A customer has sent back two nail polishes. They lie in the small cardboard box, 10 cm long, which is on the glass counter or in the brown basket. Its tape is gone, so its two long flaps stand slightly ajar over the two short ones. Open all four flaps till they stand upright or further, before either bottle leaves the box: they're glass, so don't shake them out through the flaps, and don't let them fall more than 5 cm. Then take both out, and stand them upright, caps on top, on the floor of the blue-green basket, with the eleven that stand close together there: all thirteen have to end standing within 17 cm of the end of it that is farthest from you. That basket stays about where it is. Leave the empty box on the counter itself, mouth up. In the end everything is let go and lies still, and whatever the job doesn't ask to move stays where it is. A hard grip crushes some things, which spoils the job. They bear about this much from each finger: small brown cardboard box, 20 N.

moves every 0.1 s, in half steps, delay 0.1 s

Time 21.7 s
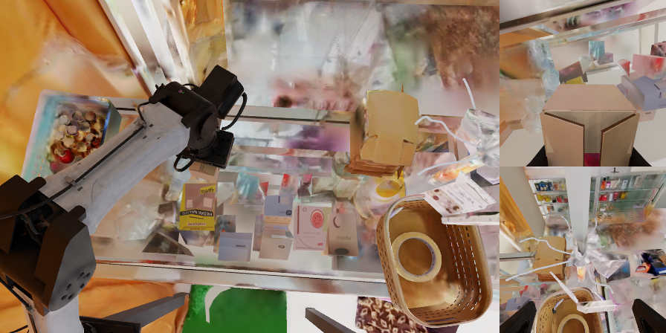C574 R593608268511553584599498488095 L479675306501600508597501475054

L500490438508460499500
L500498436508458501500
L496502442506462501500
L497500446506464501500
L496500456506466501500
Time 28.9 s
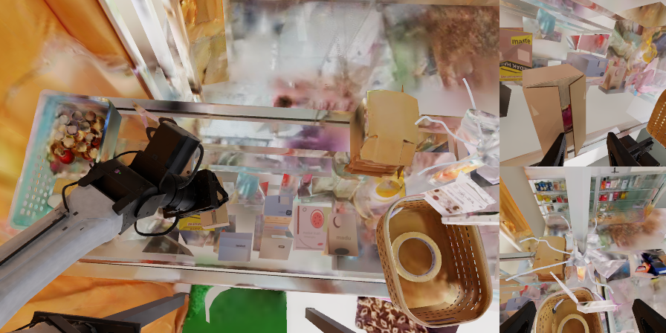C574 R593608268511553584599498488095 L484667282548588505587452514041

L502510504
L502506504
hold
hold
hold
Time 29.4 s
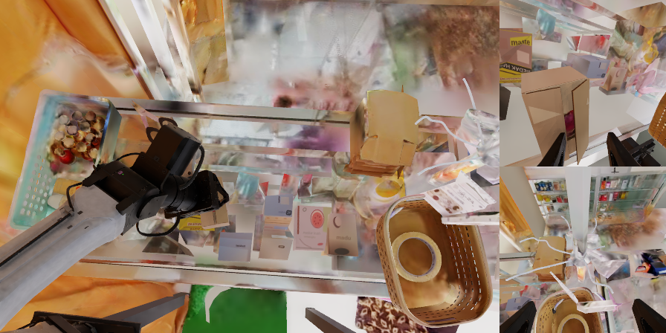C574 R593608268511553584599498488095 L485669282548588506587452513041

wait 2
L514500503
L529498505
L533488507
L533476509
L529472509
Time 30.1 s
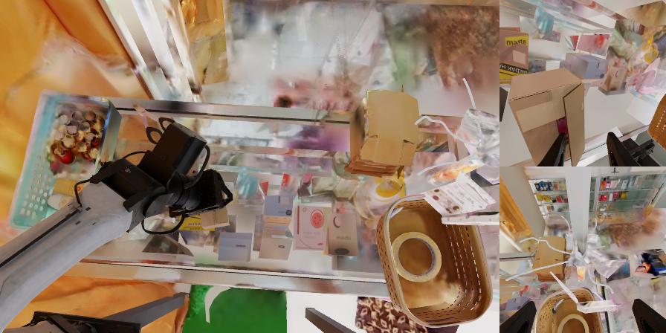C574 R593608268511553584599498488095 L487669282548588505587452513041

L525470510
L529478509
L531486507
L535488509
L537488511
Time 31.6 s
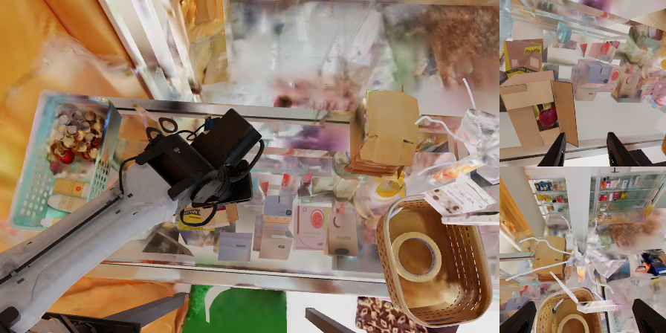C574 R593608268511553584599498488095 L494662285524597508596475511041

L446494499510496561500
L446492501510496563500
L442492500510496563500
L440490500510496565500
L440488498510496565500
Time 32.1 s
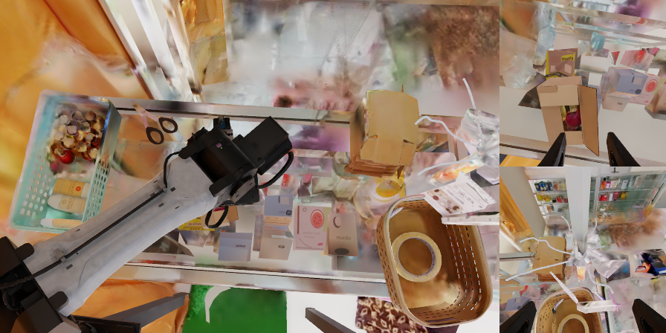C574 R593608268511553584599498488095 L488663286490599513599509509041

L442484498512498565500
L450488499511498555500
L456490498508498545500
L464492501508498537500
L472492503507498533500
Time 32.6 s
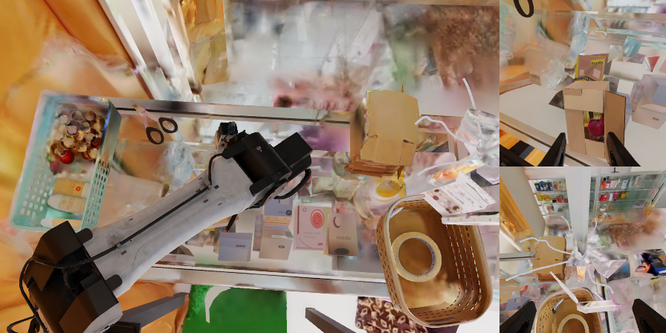C574 R593608268511553584599498488095 L483665285463592515593536509041

L476494500507500531500
L480490500507500527500
L480484498506500522500
L482480500508500517500
L482478500507500513500
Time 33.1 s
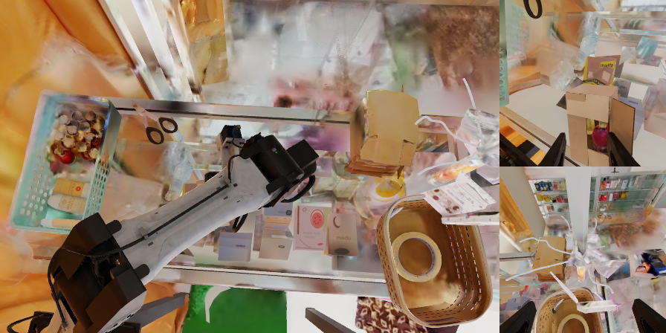C574 R593608268511553584599498488095 L482668286454587515589545510041

L484478500505500514500
L484478500505500514500
L486482499505502512500
L488490497503502508500
L492496497
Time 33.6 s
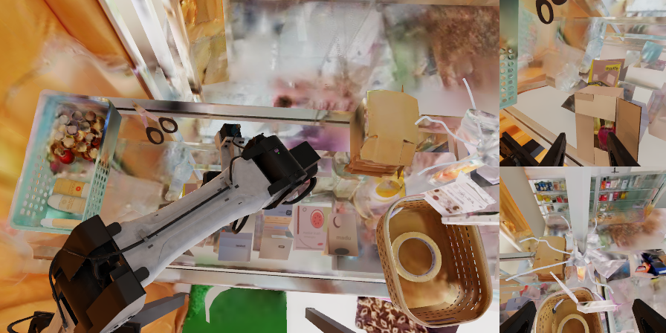C574 R593608268511553584599498488095 L481665286451585518587548511041

L494498499
L496500498
hold
hold
hold
hold
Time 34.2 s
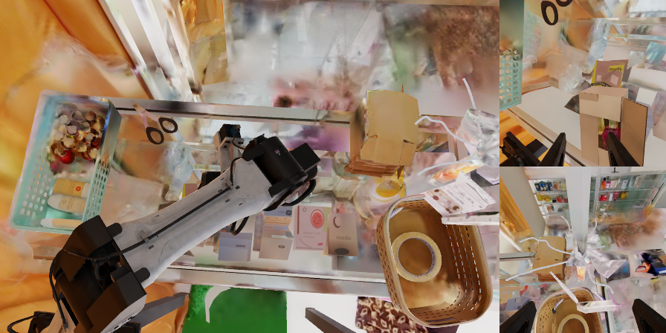C574 R593608268511553584599498488095 L480665286449584519586550511041

hold
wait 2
L498506496500496500500
L493512491500494502500
L491516489500492502500
L493516491500492500500
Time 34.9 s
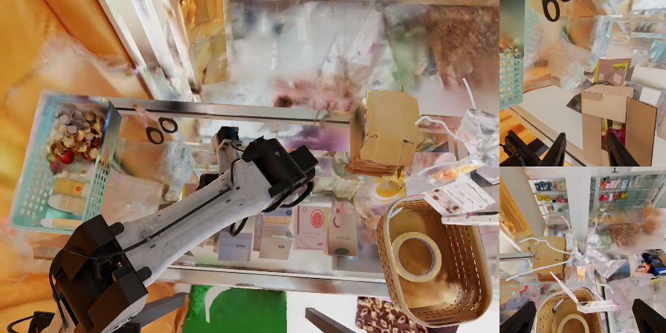C574 R593608268511553584599498488095 L479666285447583517585552512041

L500516496502494498500
L504518498
L506520499
L506518501
L508514501
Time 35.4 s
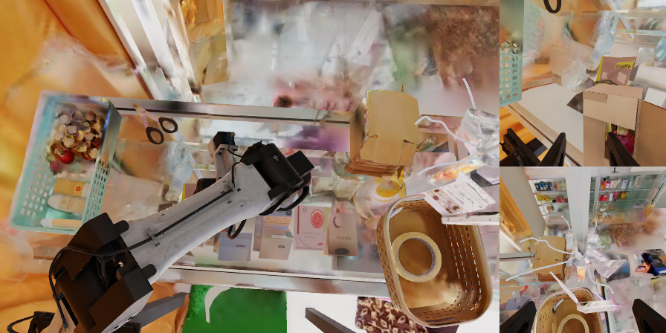C574 R593608268511553584599498488095 L477669284445582516584553513041

L506510501
L506508499
L504506500
L504506500
L504506498
L504506498
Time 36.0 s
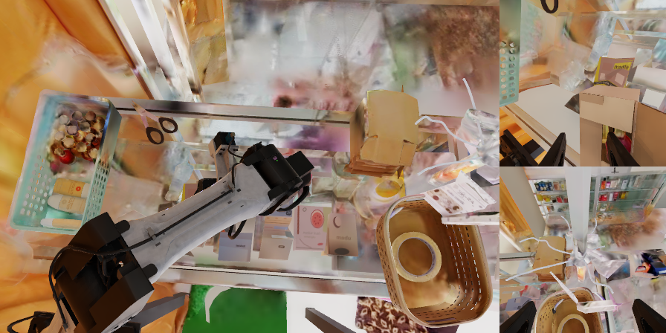C574 R593608268511553584599498488095 L478670284446583517584552514041

L504504498
L502504498
L502504498
hold
hold
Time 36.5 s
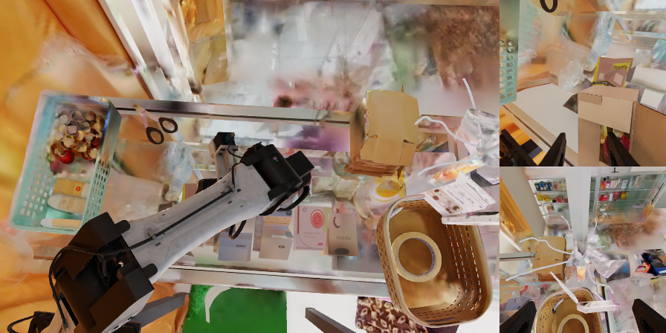C574 R593608268511553584599498488095 L478670284447583516585551515041

hold
L500504498
L498504498
L498504498
L498504498
L490500499
L480496496
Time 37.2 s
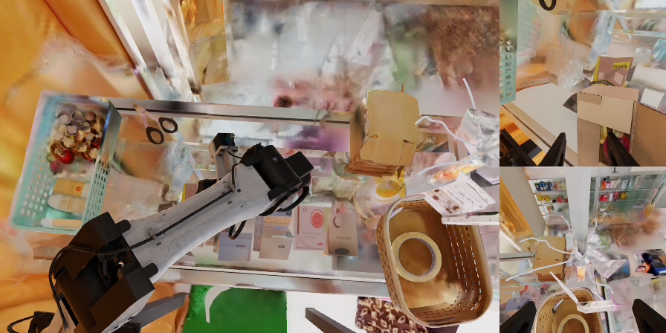C574 R593608268511553584599498488095 L478671284447583516585551515041

L478484496501500494500
L486466501503502488500
L492452505506502479500
L491450509508502477500
L482458506506502477500
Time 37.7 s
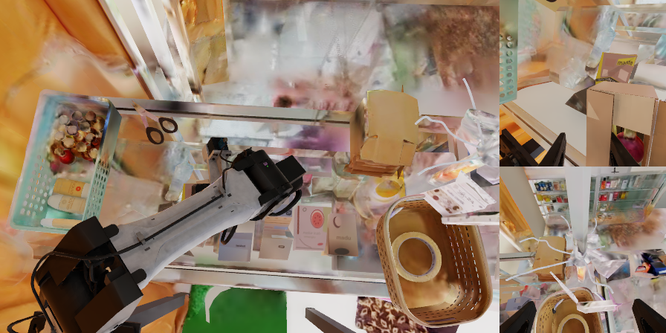C574 R593608268511553584599498488095 L475670282449584516586550514041

L480464506506502477500
L474472504506502477500
L470476503506502477500
L466478503506502477500
L466476503508504477500
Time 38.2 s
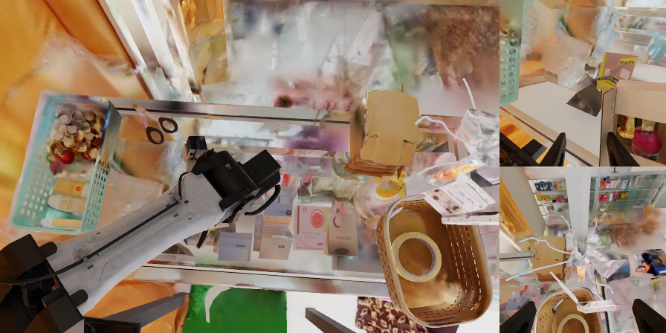C574 R593608268511553584599498488095 L468667280457589516590541515041

L489452509508504475500
L509428513510504475500
L522434518507520485500
L520448516504536496500
L513466513500548504500
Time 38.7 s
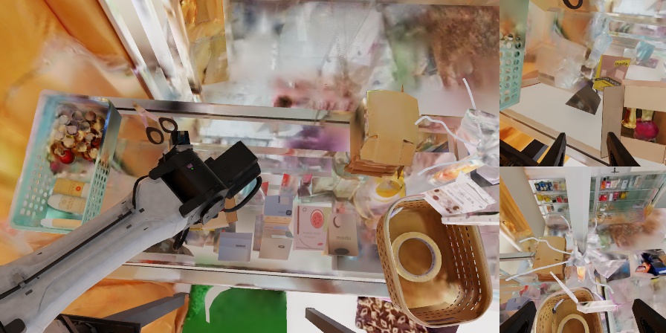C574 R593608268511553584599498488095 L466661281467592519594531513041

L511472515501554510500
L516472517503558510500
L516472521505560510500
L516472525507562511500
L514474525507562511500
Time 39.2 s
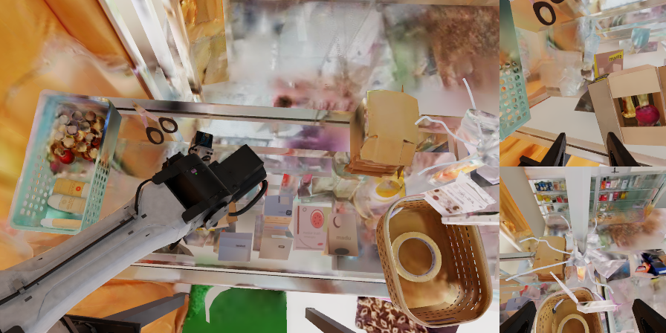C574 R593608268511553584599498488095 L469660282468592524592536483041

L516474525507562511500
L516474525507562511500
L519474526509562511500
L519474526509562509500
L521474526509562509500
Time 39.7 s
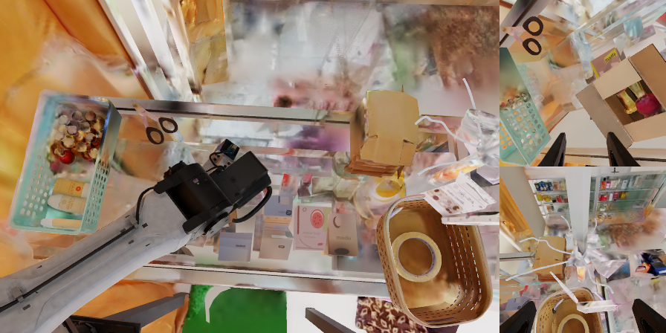C574 R593608268511553584599498488095 L471660283471590532576542451041

L521472528509560509500
L525472528509562509500
L525472526509562509500
L524472524509562509500
L524472524509562509500
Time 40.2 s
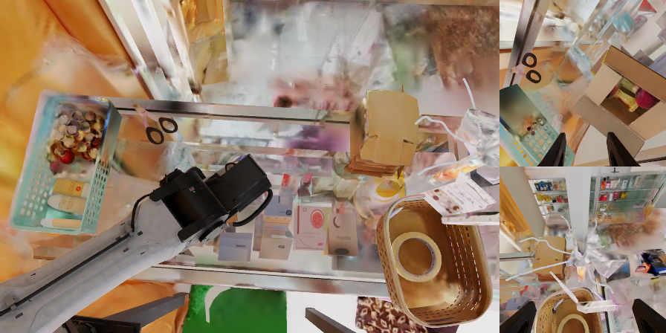C574 R593608268511553584599498488095 L474660285476589539551546427041

L522474524509560507500
L522478524509560507500
L522492522508544503500
L522504522510528497500
L520514520509516493500
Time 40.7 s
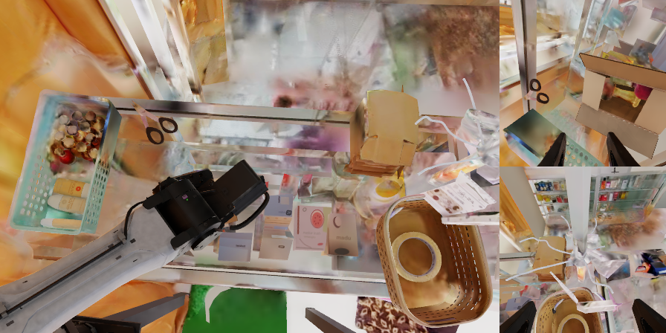C574 R593608268511553584599498488095 L475662286482588544521547414041

L518518518509508493500
L518516518509506491500
L518508518509504491500
L516508517507502493500
L515508515507502493500
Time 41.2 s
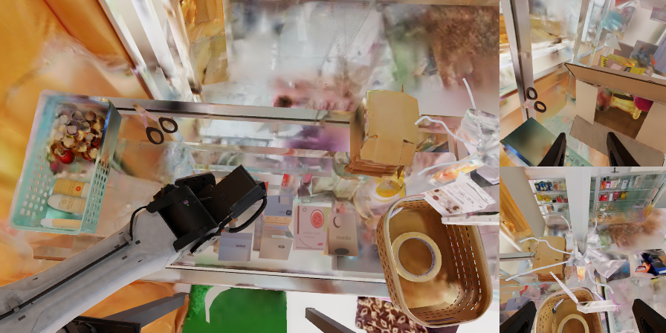C574 R593608268511553584599498488095 L476667287484588545518548414041

L513512515505502493500
L511512513506502495500
L511512515505502493500
L511510513505502493500
L511504513507502493500
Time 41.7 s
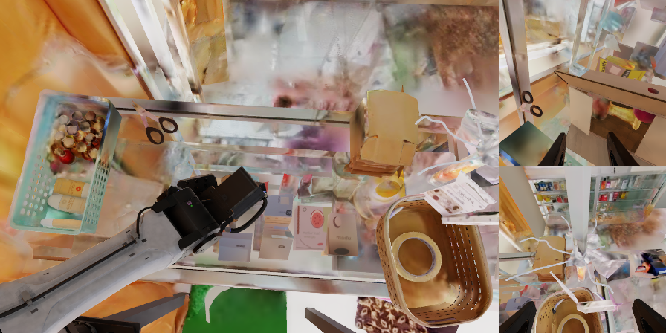C574 R593608268511553584599498488095 L476670287485588545518548414041

L513500513505502493500
L513496513506502495500
L511494513506502495500
L511494513506502495500
L509494513506502495500
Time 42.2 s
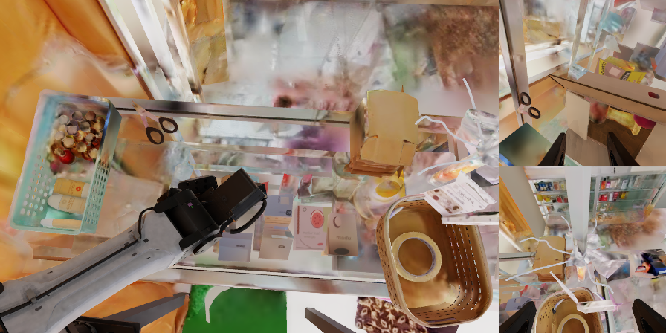C574 R593608268511553584599498488095 L476671287485588546518548414041

L509494511506502495500
L507494507
L505496506
L500496502
hold
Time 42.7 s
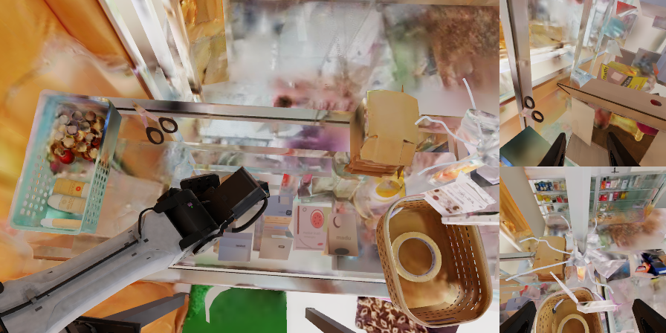C574 R593608268511553584599498488095 L478671288487587548518549415041

hold
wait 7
L500496518500508500500
L499498534500516500500
L502498540500514498500
L504498538500510496500
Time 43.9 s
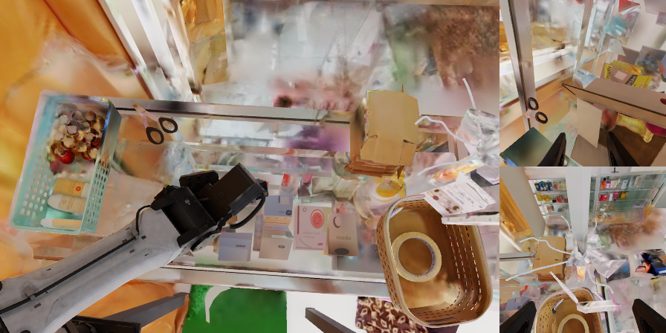C574 R593608268511553584599498488095 L477671291488586549514550415041

L512490525498508496500
L516480519498508496500
L516472519497506494500
L514472519498504496500
L508476519
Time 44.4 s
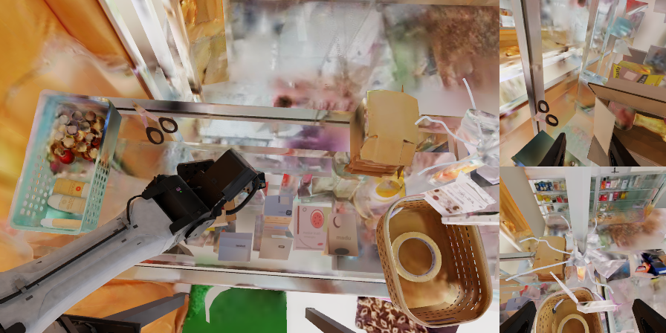C574 R593608268511553584599498488095 L476668295489586550511551415041

L508478521
L506488524
L506496526
L506504526496502496500
L506508526494502497500
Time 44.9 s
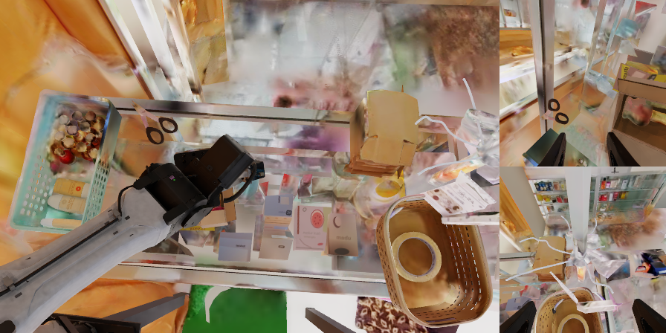C574 R593608268511553584599498488095 L476664299490586551511552415041

L509510527494502497500
L511508529
L514486519
L517466506
L519466486483502494500
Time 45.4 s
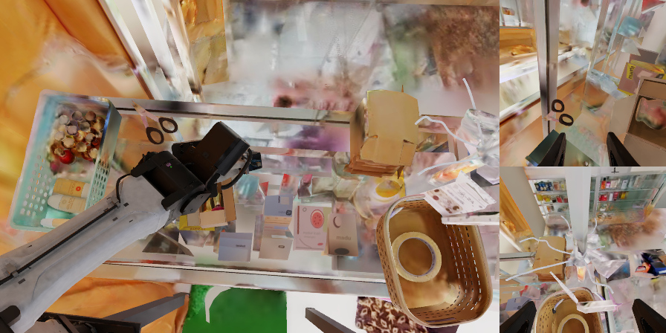C574 R593608268511553584599498488095 L475664302489586550512551415041

L517476470469502493500
L514490454455502492500
L513504443445502491500
L508518437437500492500
L507522429433500494500
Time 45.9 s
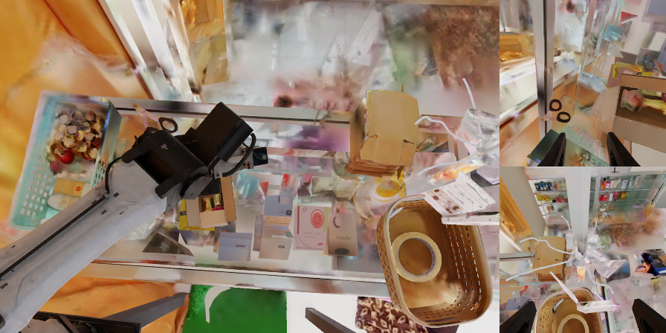C574 R593608268511553584599498488095 L478657300494592539512540409041

L509518427433500492500
L511514425435500492500
L511510425435500490500
L509510425433500490500
L511508425433500490500
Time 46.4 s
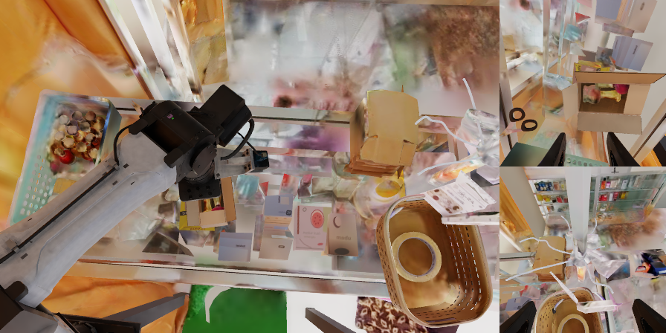C574 R593608268511553584599498488095 L479658290498600505513505401041

L511506423433500490500
L511508427435502490500
L510508433437502492500
L509520449447500493500
L508530461455500492500
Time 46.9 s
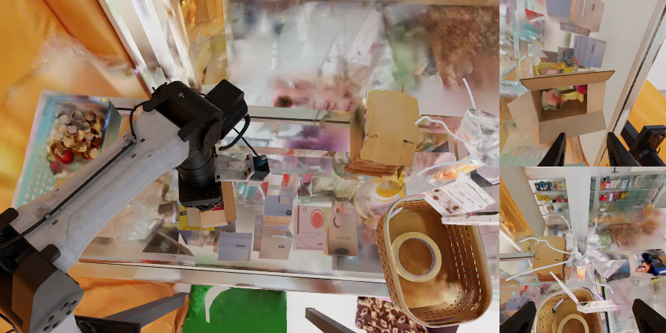C574 R593608268511553584599498488095 L480661281501596473512474404041

L507534469463498493500
L506534477469498493500
L504532480471498495500
L504524480476498496500
L504524480478498496500
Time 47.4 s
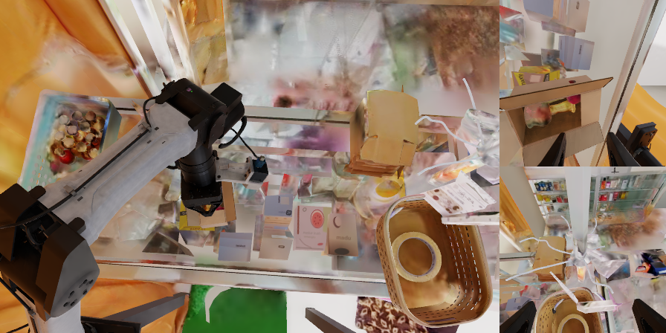C574 R593608268511553584599498488095 L480666279503592462511461408041

L506522481478498496500
L504526482478498496500
L504530484478498496500
L504528484478496496500
L504522484480496496500
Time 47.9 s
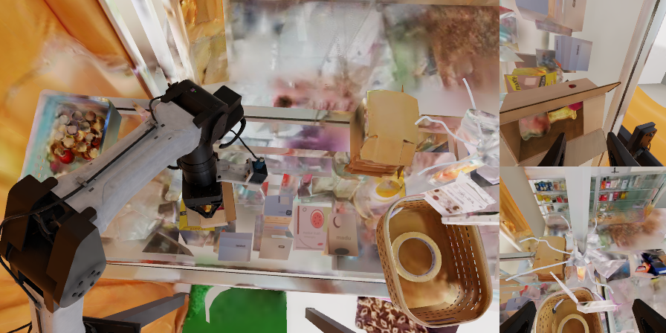C574 R593608268511553584599498488095 L480669279503590458511458410041

L504516484482496498500
L504512484484498498500
L504510482484498498500
L504510482484498498500
L504510482484496498500
L502508484486496499500
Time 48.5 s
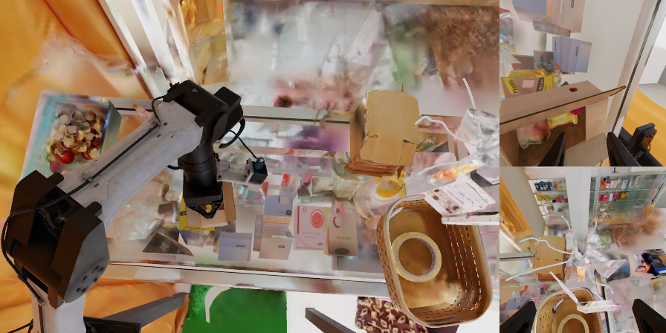C574 R593608268511553584599498488095 L480671279504589455511455411041

L501502488490498499500
L497498490492498501500
L497496492
L498498496
hold
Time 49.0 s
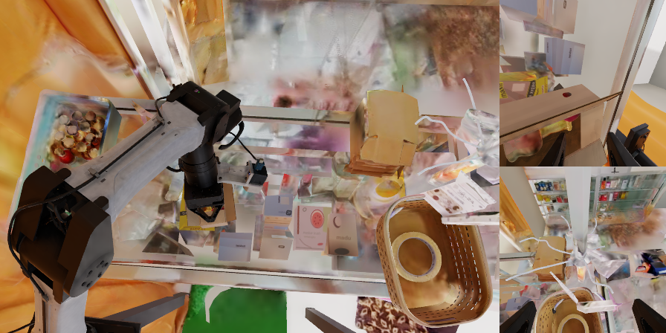C574 R593608268511553584599498488095 L481672277505587450512450414041

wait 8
L500498496
L499498488
L498498478
L501496468
L504480476510500497500
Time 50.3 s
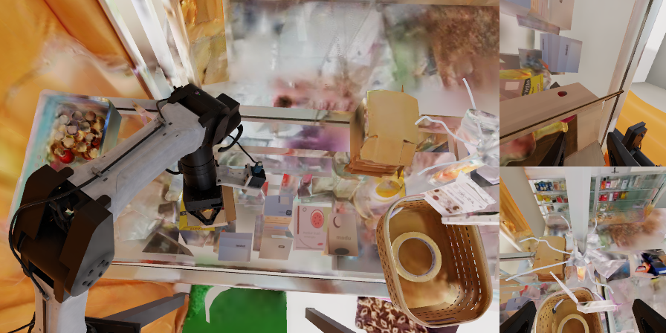C574 R593608268511553584599498488095 L479673275504585448513448416041

L508462483518500494500
L511454489522500494500
L509458489522500496500
L504468484520500500500
L502476480520500502500
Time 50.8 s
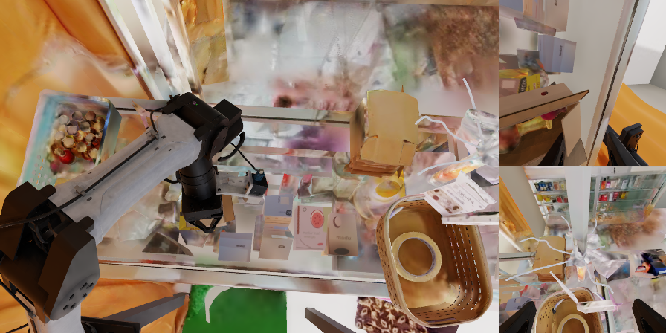C574 R593608268511553584599498488095 L481668271505588452512452413041

L504482474520500502500
L505486469522500500500
L507488467524500500500
L507488467524498500500
L507464487524498498500
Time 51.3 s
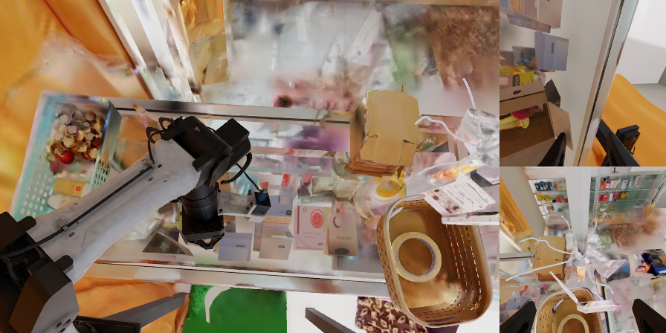C574 R593608268511553584599498488095 L481666263501591458512459410041

L505440508524498498500
L502444524520482500500
L499454530515468505500
L493470529509456509495
L489480531505448512495
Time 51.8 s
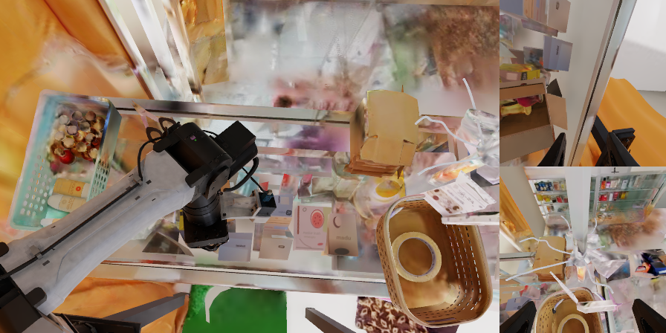C574 R593608268511553584599498488095 L483660264503594466519466408040

L491486535505444512495
L493490535503444512500
L497492534503444512500
L499494534501442512500
L499498534499442512500
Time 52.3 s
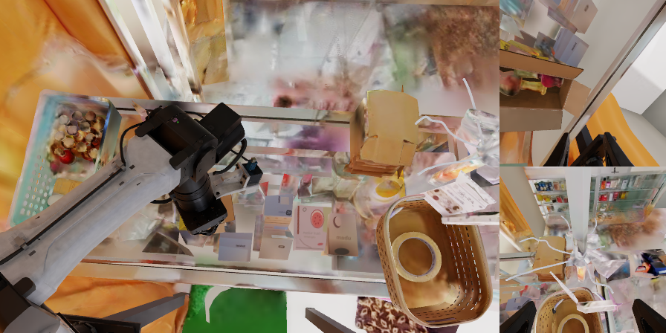C574 R593608268511553584599498488095 L481658270507594468551469420034

L499500534499442510500
L501500534499442510495
L503498534499442510495
L505498536501442508495
L503498536501442508500
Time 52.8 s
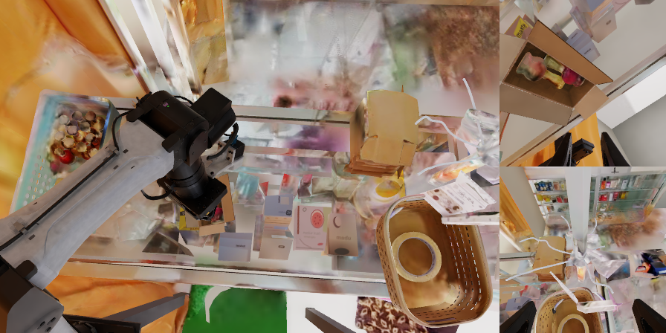C574 R593608268511553584599498488095 L479658274509594468575472440030

L504498538501442508500
L506498542503442508500
L506500544503442510495
L506500542503440510495
L506500544503440510495
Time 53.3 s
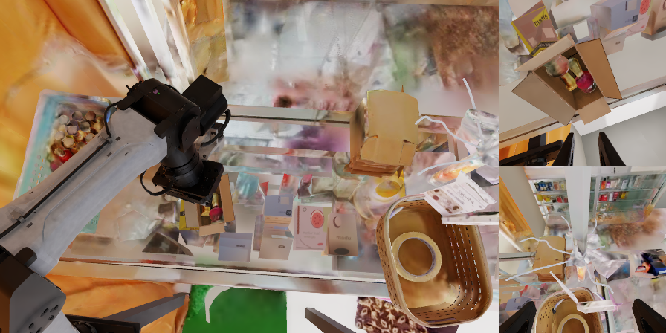C574 R593608268511553584599498488095 L478658280513595470594478473024

L504500544503440510500
L504504542503442510500
L504508538503446508500
L507520527505460506500
L510530521506476503500
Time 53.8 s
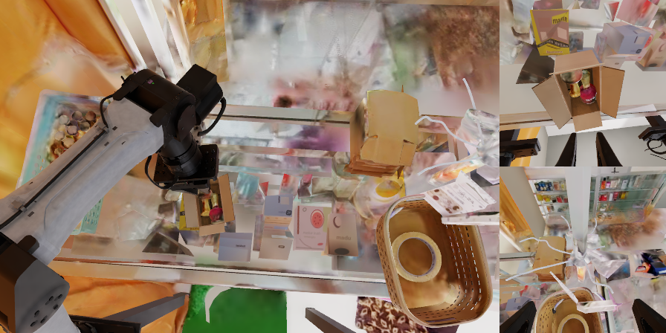C574 R593608268511553584599498488095 L478659285516595473599485505021

L511540511506486501500
L511544505506492501500
L510540503506496499500
L511528507506496499500
L511524507506498499500
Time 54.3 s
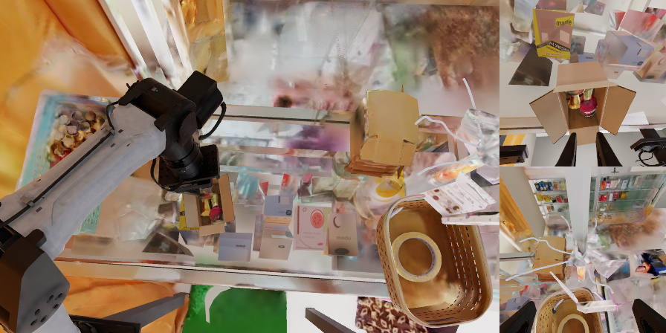C574 R593608268511553584599498488095 L478664286517595474598487514021

L511524505506500499500
L510526501
L510528499
L510528499
L508524501
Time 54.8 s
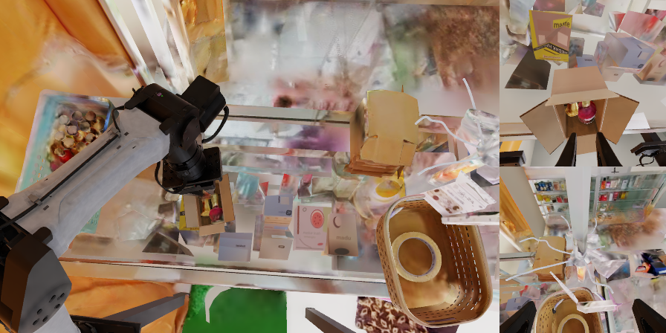C574 R593608268511553584599498488095 L479667285517595475598486514021

L506518501
L506512503
L504510502
L504510502
L504510502
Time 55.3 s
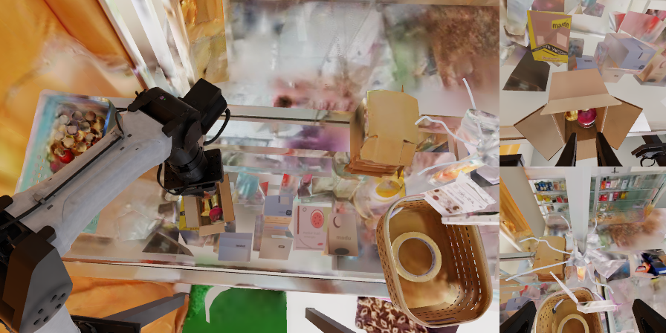C574 R593608268511553584599498488095 L480669285517595475598486514021

L504508502
L502504504
hold
L498500502
hold
